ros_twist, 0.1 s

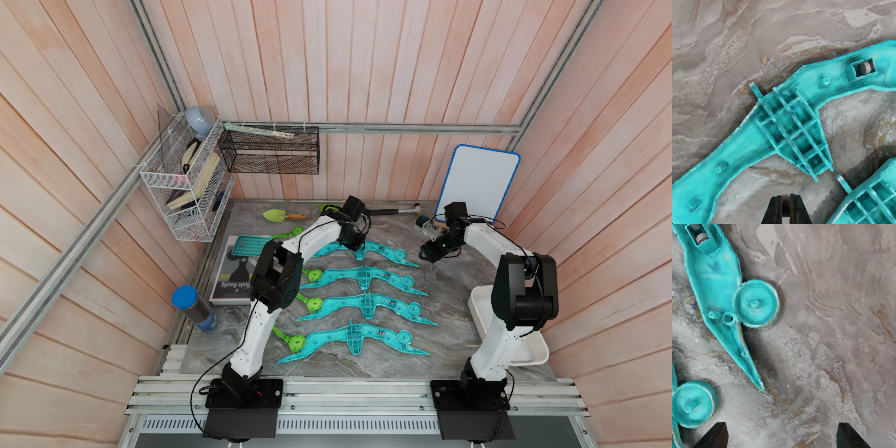R 422 -262 95, 31 24 -92, 61 -79 0, 58. L 461 -3 94, 36 -28 -89, -64 -77 -2, 4. Camera -128 67 886, 65 -1 -76, 0 -100 1

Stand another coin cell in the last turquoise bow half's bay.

right_twist: {linear: {x: 0.000, y: 0.000, z: 0.000}, angular: {x: 0.00, y: 0.00, z: 0.00}}
right_gripper: {position: 0.058}
left_twist: {linear: {x: 0.013, y: -0.140, z: -0.012}, angular: {x: -0.23, y: -0.17, z: 0.36}}
left_gripper: {position: 0.002}
